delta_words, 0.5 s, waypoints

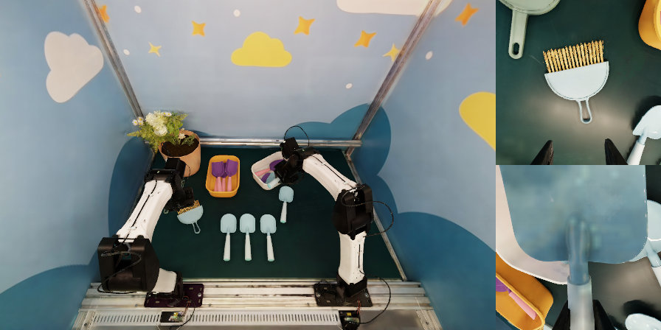R 168 745 558, -26 94 24, 61 35 -71, 20. L -234 725 402, -1 98 19, 95 -6 31, 43. Camera 872, 2 76 65, 100 -3 0

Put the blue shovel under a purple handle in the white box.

R left 16 down 20 away 91 tipaway 6 ccw 7 tipleft 4 close 12 L right 0 open 1
